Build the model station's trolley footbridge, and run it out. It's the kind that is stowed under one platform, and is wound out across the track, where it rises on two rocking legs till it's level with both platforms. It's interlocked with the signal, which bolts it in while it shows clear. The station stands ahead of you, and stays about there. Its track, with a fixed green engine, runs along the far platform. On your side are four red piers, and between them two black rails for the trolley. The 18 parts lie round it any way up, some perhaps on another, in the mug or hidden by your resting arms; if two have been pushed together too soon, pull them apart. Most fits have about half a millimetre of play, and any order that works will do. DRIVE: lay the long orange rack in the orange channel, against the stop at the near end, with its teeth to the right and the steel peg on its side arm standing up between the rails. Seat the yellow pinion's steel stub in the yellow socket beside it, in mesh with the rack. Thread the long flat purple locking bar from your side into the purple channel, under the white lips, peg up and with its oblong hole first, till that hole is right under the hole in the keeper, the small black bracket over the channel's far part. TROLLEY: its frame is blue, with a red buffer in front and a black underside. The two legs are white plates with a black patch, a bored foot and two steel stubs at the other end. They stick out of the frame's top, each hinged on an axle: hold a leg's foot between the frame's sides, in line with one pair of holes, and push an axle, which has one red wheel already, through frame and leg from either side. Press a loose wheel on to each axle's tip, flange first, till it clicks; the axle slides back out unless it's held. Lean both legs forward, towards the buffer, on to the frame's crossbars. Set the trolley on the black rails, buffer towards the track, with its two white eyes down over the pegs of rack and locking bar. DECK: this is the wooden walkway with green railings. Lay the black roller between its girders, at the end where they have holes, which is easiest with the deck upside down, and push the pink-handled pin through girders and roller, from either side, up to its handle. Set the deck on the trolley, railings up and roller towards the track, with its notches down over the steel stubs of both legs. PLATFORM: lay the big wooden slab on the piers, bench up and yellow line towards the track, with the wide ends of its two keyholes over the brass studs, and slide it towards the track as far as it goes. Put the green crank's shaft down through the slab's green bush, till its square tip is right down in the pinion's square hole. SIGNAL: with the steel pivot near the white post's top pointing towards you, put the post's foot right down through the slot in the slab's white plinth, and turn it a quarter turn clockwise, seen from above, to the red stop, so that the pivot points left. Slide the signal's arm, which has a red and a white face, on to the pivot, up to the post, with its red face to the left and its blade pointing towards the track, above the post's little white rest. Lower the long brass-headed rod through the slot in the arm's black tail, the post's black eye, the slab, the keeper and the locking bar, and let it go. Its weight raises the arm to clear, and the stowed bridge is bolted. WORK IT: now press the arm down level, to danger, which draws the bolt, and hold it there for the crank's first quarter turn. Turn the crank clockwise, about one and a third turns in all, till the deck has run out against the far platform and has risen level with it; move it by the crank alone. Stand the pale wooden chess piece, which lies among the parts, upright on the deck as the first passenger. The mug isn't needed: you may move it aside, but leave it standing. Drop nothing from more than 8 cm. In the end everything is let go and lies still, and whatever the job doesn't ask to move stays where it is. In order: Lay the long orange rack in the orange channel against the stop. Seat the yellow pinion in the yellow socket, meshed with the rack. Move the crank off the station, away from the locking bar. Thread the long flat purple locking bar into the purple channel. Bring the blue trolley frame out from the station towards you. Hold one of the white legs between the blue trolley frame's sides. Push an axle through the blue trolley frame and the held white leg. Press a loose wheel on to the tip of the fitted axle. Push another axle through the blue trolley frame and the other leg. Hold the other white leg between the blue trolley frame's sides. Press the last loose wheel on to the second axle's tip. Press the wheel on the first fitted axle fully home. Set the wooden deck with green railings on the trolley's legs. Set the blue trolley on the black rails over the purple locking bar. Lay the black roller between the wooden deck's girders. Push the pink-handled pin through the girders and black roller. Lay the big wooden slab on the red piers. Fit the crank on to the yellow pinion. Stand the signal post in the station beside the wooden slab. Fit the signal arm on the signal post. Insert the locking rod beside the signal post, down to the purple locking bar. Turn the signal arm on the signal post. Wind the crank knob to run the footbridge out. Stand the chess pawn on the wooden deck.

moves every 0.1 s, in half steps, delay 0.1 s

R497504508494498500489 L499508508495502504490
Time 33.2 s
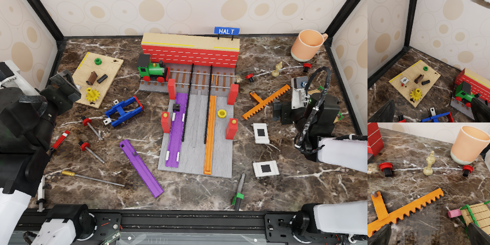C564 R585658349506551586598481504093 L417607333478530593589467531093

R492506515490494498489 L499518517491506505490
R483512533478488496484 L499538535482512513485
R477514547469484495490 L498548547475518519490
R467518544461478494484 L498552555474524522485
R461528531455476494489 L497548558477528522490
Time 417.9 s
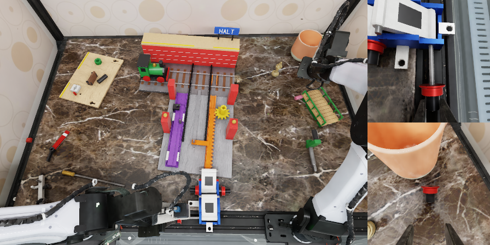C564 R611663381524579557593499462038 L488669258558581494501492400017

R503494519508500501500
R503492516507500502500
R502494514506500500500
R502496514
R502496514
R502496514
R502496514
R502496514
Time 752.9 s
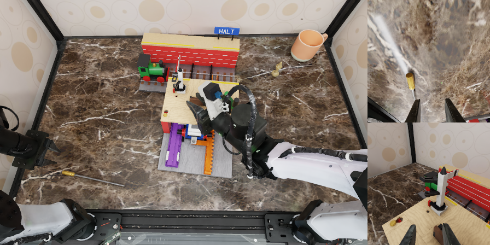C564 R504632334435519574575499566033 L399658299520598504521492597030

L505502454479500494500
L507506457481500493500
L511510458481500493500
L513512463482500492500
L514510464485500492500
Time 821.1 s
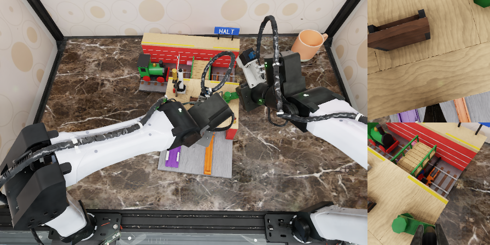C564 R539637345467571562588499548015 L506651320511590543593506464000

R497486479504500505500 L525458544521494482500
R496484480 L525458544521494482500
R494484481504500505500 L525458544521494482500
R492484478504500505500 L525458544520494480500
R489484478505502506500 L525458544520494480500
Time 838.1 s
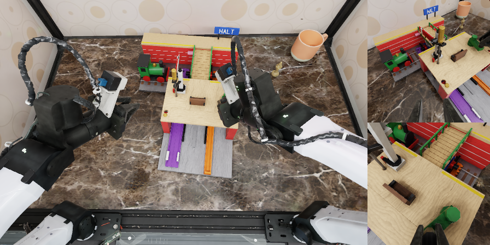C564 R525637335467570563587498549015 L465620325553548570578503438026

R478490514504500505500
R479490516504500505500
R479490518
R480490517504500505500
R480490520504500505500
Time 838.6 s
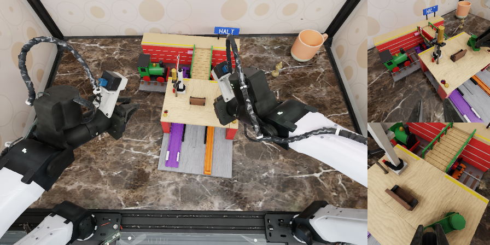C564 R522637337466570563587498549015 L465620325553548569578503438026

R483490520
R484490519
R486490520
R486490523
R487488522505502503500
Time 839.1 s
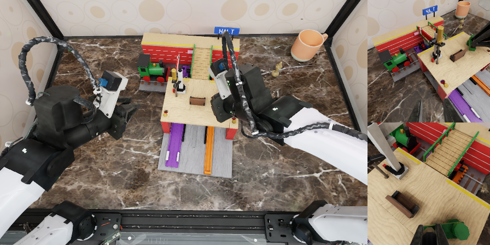C564 R520637339466570562587498549015 L465620325554548569578503438026

R490490525
R493490525
R493488525
R494490527
R495490525
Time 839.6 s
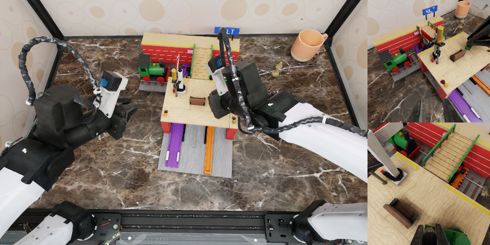C564 R519637341467570563587498548015 L465620325554548569578503438026

R497490524
R500490524
R501490526
R501490523
R500490518
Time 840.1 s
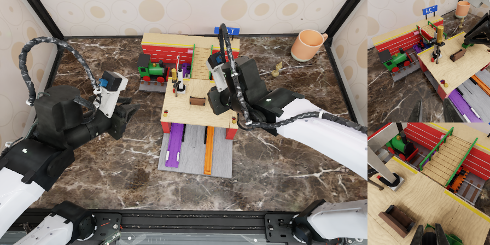C564 R519637344466570563588499548015 L465620325554548569578503438026

R501492513
R499490511
R499490511
R499490511
R501490510
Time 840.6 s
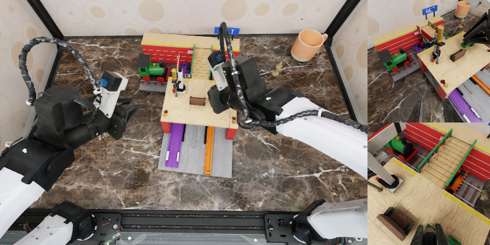C564 R519637345466570563588499548015 L465620325554548569578503438026

R501490510
R501492510
R501492510
R501492510
R501490510
R501490510
R501492510
R499492508
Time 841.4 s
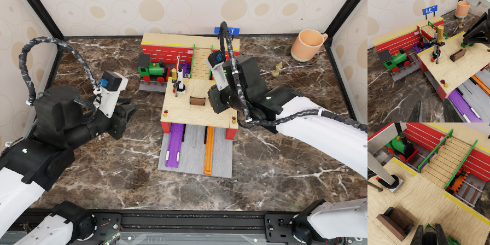C564 R519637345466570563587499549015 L465620325554548569578503438026

R499490508
R499492508
R499492508
R499490508
R499492508
R499492508
R499492508
R499492508
R499492508
R499492508
R497490503
R495490497
R493490492
R495490485
R496490480
R496490477
R499490472
R502490469
R502490469
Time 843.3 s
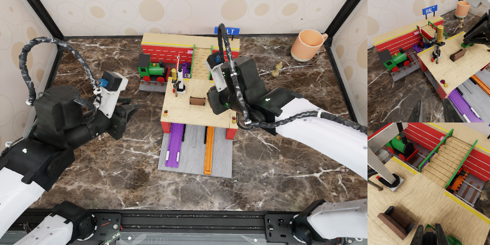C564 R519637344467569564587497548015 L465620325554548569578503438026

R500492473
R502492477
R500492484
R496490490
R496490493
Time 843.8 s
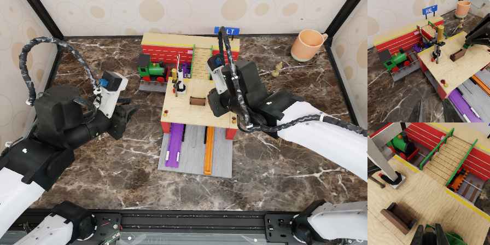C564 R519637343467569564587497549015 L465620325554548569578503438026

R495490497
R496490498
R494490500
R494490500
R495490497
R496490495
R496490495
R496490495
R496490495
R496490495
R495490494
R496490495
R496490495
R496490495
R496490495
R496490495
R496490495
R496492495
R496492495
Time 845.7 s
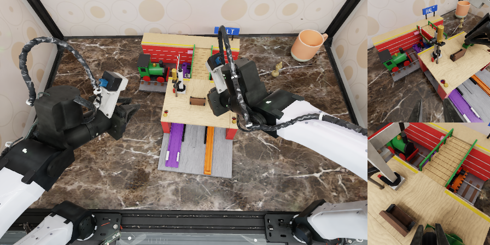C564 R519637343467569564588497548015 L465620325554548569578503438026

R496492495
R496492495
R496492495
R497492497
R496492498
R497492500
R496492501
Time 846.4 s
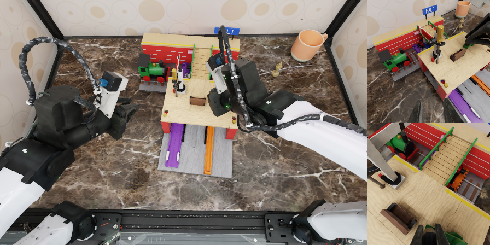C564 R519637343467570564588498548015 L465620325554548569578503438026

R496492501
R496492501
R498492494
R499492490
R499494487
R504496486
R508504482
R508512482
R510512481
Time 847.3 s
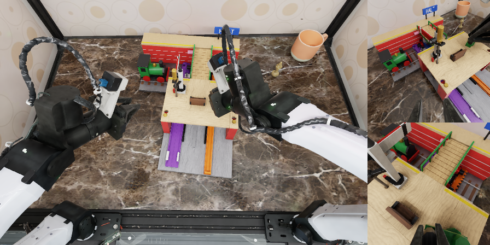C564 R520635341466568565588498548015 L465620325554548569578503438026

R510512481
R511512482
R511512485
R509512486
R506514489
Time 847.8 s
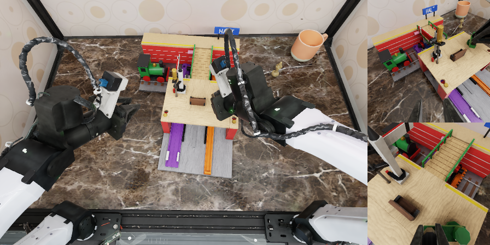C564 R521635338466568565588499548015 L465620325554548569578503438026

R506514492
R505514493
R505514493
R505514493
R505512493
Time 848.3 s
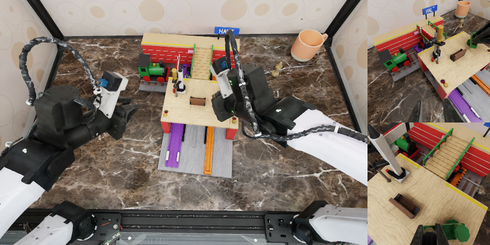C564 R521635338466568565588499548015 L465620325554548569578503438026

R503512495
R503514495
R503514495
R503512495
R503512495
R503512495
R503512495
R503512495
R503512495
R502512496
R502512499
R502512499
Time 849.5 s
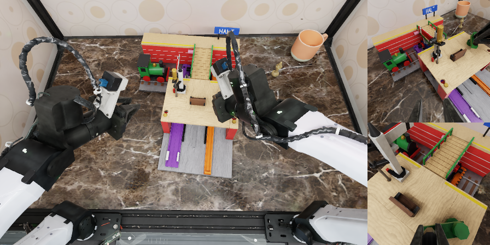C564 R521635338465568565588499548015 L465620325554548569578503438026

R502512499
R500512497
R500512497
R502510499
R502510499
R502510499
R502510499
R502516499
R500522500
R499524498
R498528501
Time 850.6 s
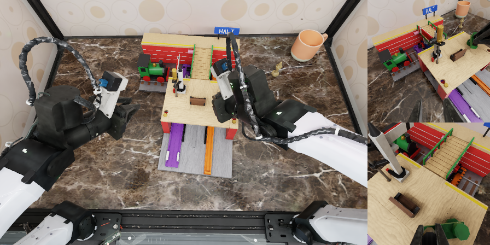C564 R521635338465567566588499548015 L465620325554548569578503438026

R497532503
R497534503
R495536504495498497500
R494536505493498495500
R494536508492498497500
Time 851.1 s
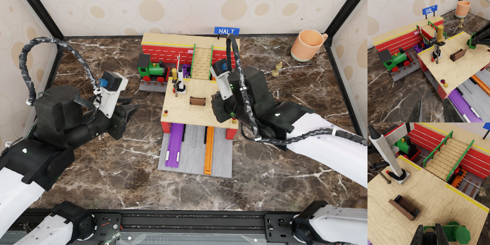C564 R520635339464565567588499548015 L465620325554548569578503438026

R494534511490498495500
R494534508490498495500
R495530510490498495500
R493520514492498497500
R495516512492498497500
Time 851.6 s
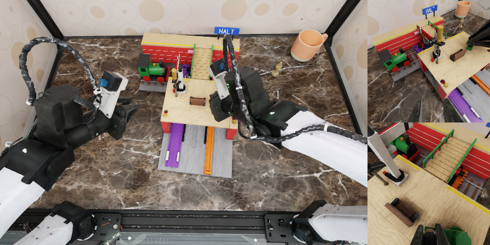C564 R519637340465566567588498548015 L465620325554548569578503438026

R495516515492498497500
R495516515493498498500
R495516515493498498500
R496516514493496498500
R496516511495496497500
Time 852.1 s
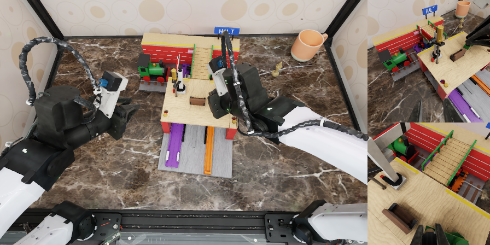C564 R519637342465566567588499547015 L465620325554548569578503438026

R497516508495496497500
R497516505495496497500
R497516505495496497500
R497516505495496497500
R497516505495496497500
R497516505495496497500
R497516503495496497500
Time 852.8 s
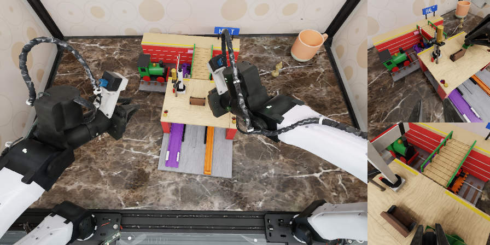C564 R519637344465566566588499547015 L465620325554548569578503438026

R497516497495496497500
R498516494495496497500
R496516493495496497500
R498516491495498497500
R498514491495498497500
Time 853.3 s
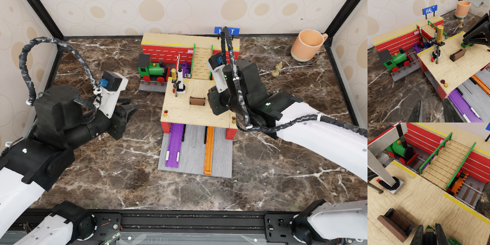C564 R519637345465566566588499547015 L465620325554548569578503438026

R498516491495498497500
R498516491495498497500
R498516491495498497500
R498516491495498497500
R498514486495498497500
R499512480495498497500
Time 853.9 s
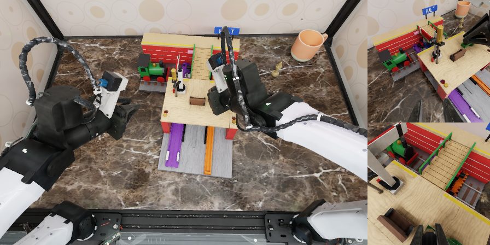C564 R519637345465566566588499547015 L465620325554548569578503438026

R500512479495498497500
R505512475495498497500
R509512471
R509512468495500497500
R511512467495500497500
R514512467495500497500
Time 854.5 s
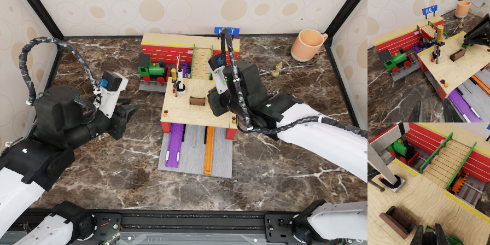C564 R519637343465566566588499548015 L465620325554548569578503438026

R515512471495502497500
R513512475495502497500
R513512478495502497500
R511512480495502497500
R511512480495502497500
R511512480495502497500
R513512478495502497500
R511512480495502497500
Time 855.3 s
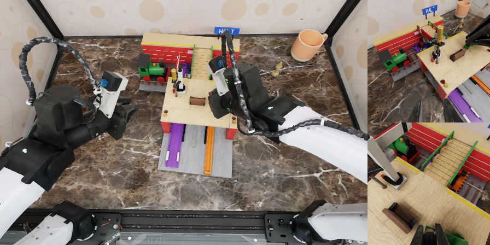C564 R519637342464566566587499549015 L465620325554548569578503438026

R513512481495502497500
R511512485495502497500
R511512485495502497500
R510512484495502497500
R510512484495502497500
R510512484495502497500
R511512485495502497500
R511512485495502497500
R509512486495502497500
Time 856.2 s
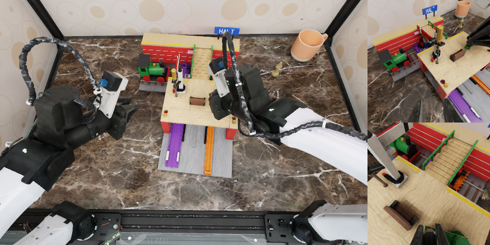C564 R519637341464566566587499549015 L465620325554548569578503438026

R508512488495502497500
R508512488495502497500
R511512488495502497500
R511512488495502497500
R508510491495502497500
R506508492
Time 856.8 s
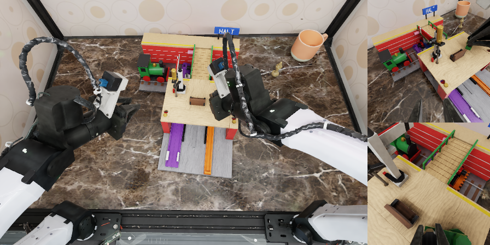C564 R519637341464566566587499549015 L465620325554548569578503438026

R506508492
R508508493
R511508488
R512508484
R514508480
R517510480
R514510483
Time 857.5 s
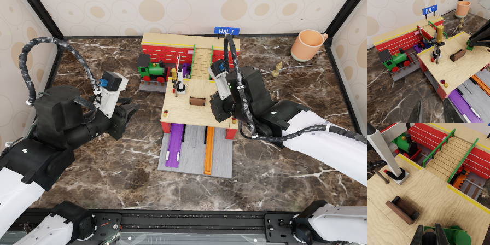C564 R520637339464566566587499549015 L465620325554548569578503438026

R511510488
R508508491
R508508493
R503508497
R500508503
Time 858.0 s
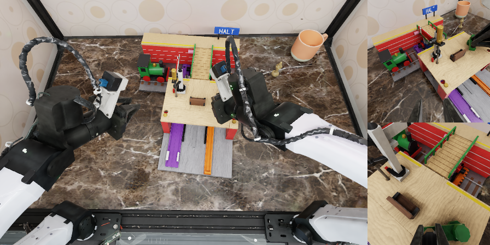C564 R521637338464566565587499549015 L465620325554548569578503438026

R495508507
R492508512
R492508512
R493510514
R493510514
R493510514
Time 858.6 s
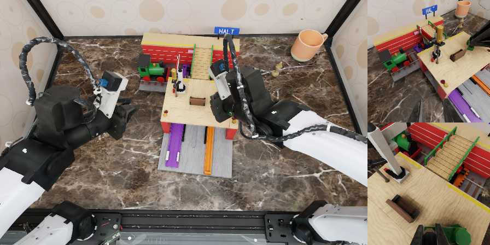C564 R520637339464567565587498549015 L465620325554548569578503438026

R495508515
R496510511
R495508510
R497508508
R497508508
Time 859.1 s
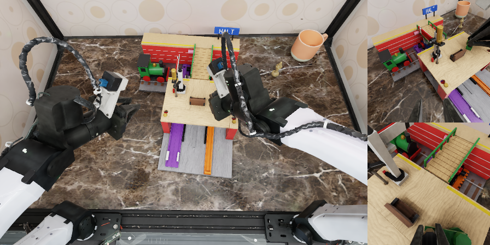C564 R519637340465567565587498549015 L465620325554548569578503438026

R497508508
R497510508
R497508508
R497508505
R498510504
R498508504
R497508505
R497506508
R496504511
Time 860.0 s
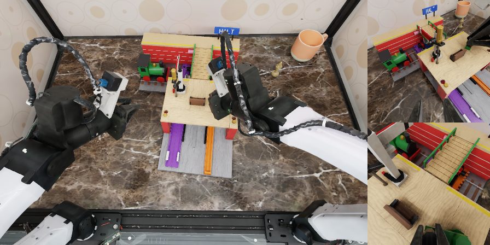C564 R519637341465568565587498549015 L465620325554548569578503438026

R496502514
R496502511
R497502508
R497502505
R497502505
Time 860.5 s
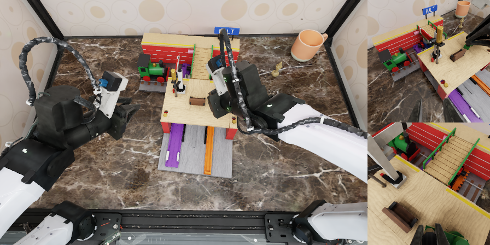C564 R519637342466568564587498549015 L465620325554548569578503438026

R498502504
R498502504
R498502504
R498502504
R495498504501500502500
R495494504503500503500
R494490505
R494488505504500505500
R494488505504500505520
R494488505504500505520
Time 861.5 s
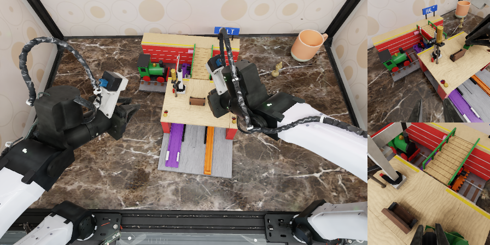C564 R519638342466569564587498549022 L465620325554548569578503438026

R494484508505500506512
R489470512511500509500
R489466512512500511500
R489466512512500511500
R489466512512500511513
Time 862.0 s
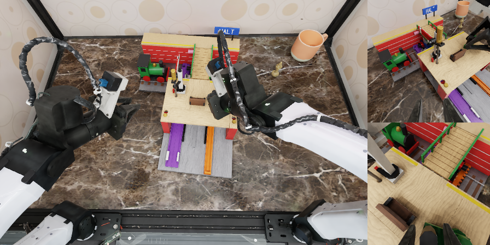C564 R520640341467572562587498549034 L465620325554548569578503438026

R489466512512500511513
R489466512512500511508
R491466514512500508500
R491468514512500508500
R491468514512500508500
R492460512511500509500
R492450509511500509500
R495430507512500508500
R495412504512500508500
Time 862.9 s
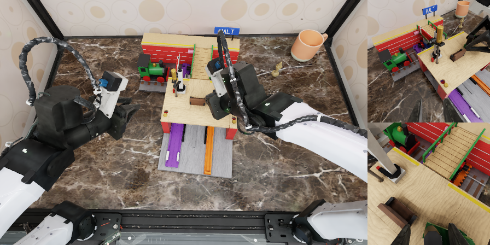C564 R519640341467571562587498549047 L465620325554548569578503438026

R506402510512504508500
R515410514509506508500
R536440532505512506500
R552466548503516503500
R546480547503514503500
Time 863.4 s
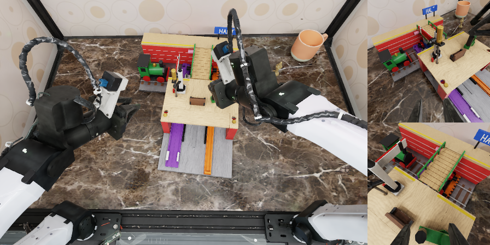C564 R525628346469567567590499543047 L465620325554548569578503438026

R545490551503512503500
R543496553503512503500
R547494560504512505500
R549490563508512506500
R551486565511512506500
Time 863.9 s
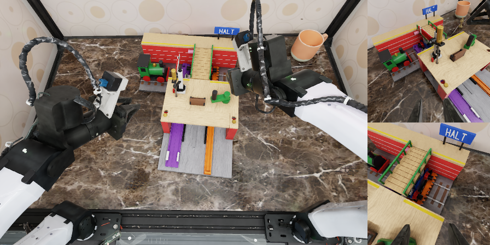C564 R538631356479570569595498530047 L465620325554548569578503438026

R549484563511510506500
R551490562512510505500
R550494560512510505500
R547498557512508505500
R550508552512508505500
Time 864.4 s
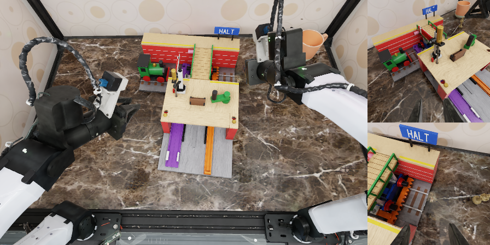C564 R553635365488569571598499518047 L465620325554548569578503438026

R552512550512508505500
R553516546512508505500
R555528539511508504500
R556534534508508503500
R557532532508508503500
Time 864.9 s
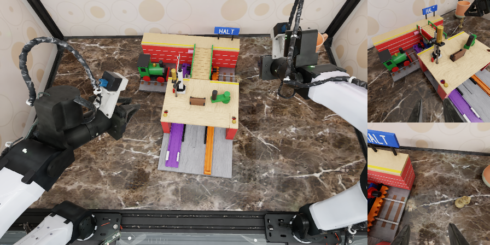C564 R567641372495567574600499508047 L465620325554548569578503438026

R559530531510508502500
R556526528510506502500
R547524523510506502500
R534516521510502502500
R521514519510500502500
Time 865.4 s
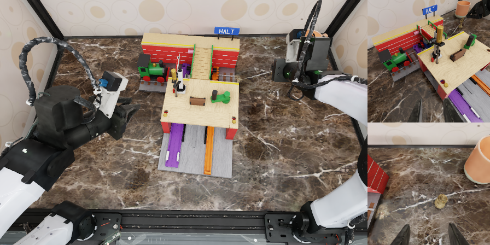C564 R580649375501566575600500498047 L465620325554548569578503438026

R516514518508498501500
R512514516508498501500
R507514515507498502500
R506510513507498502500
R503508513506498500500
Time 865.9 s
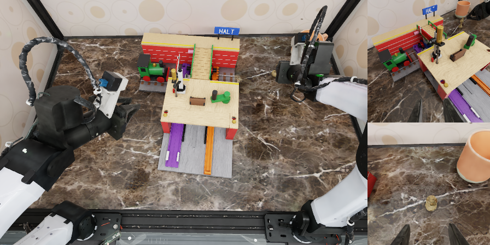C564 R585652377503565576600500496047 L465620325554548569578503438026

R499504511506496500500
R496508511504496502500
R496512511504496502500
R496512511504496502500
R492508509504496502500
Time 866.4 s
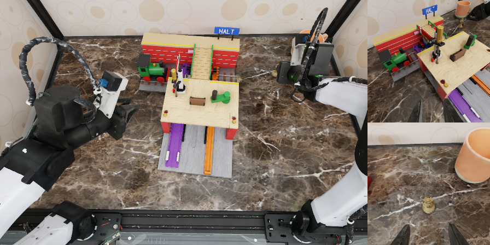C564 R586654377504565576600500495047 L465620325554548569578503438026

R491504508504496502500
R491500508504496502500
R492500507504496502500
R492502507504496502500
R492500507504496502500
R491502505504496502500
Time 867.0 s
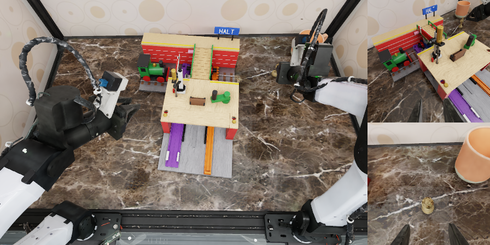C564 R586654378504565576600500495047 L465620325554548569578503438026

R491502505504496502500
R491502505504496502500
R492500507504496502500
R492500507504496502500
R492500507
R492500507
R492500507
R492500507
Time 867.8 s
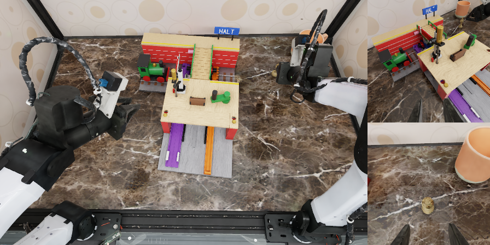C564 R586654378504564577600500495047 L465620325554548569578503438026

R492500507
R494500502
R496500501
hold
hold
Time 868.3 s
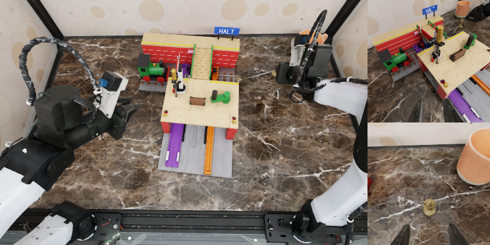C564 R585654378502563577600501496047 L465620325554548569578503438026

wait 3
R498506504
R499510508
R500522518
R500526527
R500524537
R501510544
